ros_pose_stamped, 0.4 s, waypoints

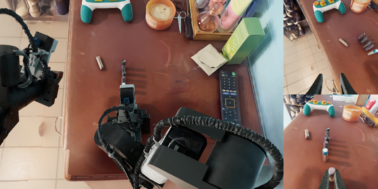R 287 -33 38, 93 -2 -36, 1 -100 8, 9. L 326 148 123, 68 -32 -66, -42 -91 1, 30. Camera 10 -6 732, 39 -8 -92, -4 -100 7
right_pose: {position: {x: 0.2867, y: -0.0331, z: 0.0380}, orientation: {x: 0.823, y: 0.026, z: 0.566, w: 0.033}}
right_gripper: {position: 0.0094}
left_pose: {position: {x: 0.3256, y: 0.1481, z: 0.1226}, orientation: {x: 0.890, y: -0.193, z: 0.403, w: 0.091}}
left_gripper: {position: 0.0298}

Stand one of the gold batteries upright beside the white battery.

right_pose: {position: {x: 0.2979, y: -0.0221, z: 0.0500}, orientation: {x: 0.806, y: -0.005, z: 0.592, w: 0.016}}
right_gripper: {position: 0.0000}
left_pose: {position: {x: 0.3257, y: 0.1479, z: 0.1226}, orientation: {x: 0.890, y: -0.193, z: 0.402, w: 0.092}}
left_gripper: {position: 0.0300}
